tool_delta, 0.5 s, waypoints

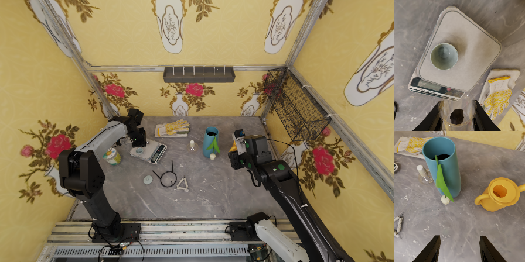R 168 558 329, -20 72 66, 96 0 28, 46. L -314 670 472, -1 97 25, -21 -25 95, 34. Camera 800, -1 77 64, 100 1 0

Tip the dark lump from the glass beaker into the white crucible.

R500500500500500500499 L497501510495458489466
